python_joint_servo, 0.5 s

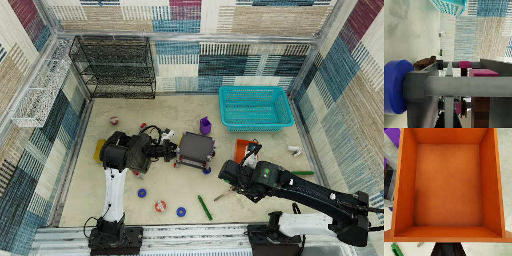R joints 64 63 60 -75 38 72, 179 -179 202, 61 -13 -78, -21 -98 -1, 11. L joints -15 130 46 81 74 -87, 341 47 76, 2 -100 -2, 2 -2 100, 6. Camera -168 33 982, 57 -3 -82, -2 -100 1
right.servo_j([1.110, 1.097, 1.055, -1.315, 0.659, 1.248])
right.gripper.move(0.011)
left.servo_j([-0.263, 2.274, 0.804, 1.411, 1.292, -1.518])
left.gripper.move(0.006)

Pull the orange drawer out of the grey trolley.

right.servo_j([0.761, 0.876, 0.880, -1.076, 0.477, 0.722])
right.gripper.move(0.000)
left.servo_j([-0.263, 2.263, 0.798, 1.385, 1.257, -1.506])
left.gripper.move(0.000)
